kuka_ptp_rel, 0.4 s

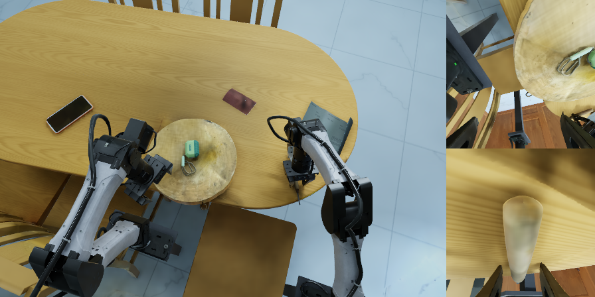R joints 30 140 115 -87 1 5, 330 -117 15, -31 -19 -93, 44 -90 3, 38. L joints 3 61 58 -87 14 -71, 144 277 162, 3 -23 -97, 96 -25 9, 87. Camera -4 32 967, 36 12 -92, 32 -95 0

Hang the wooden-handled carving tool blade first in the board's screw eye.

R: PTP_REL {A1 -0.22, A2 0.37, A3 -1.24, A4 1.82, A5 -0.38, A6 0.20}
R: GRIP(33.5)
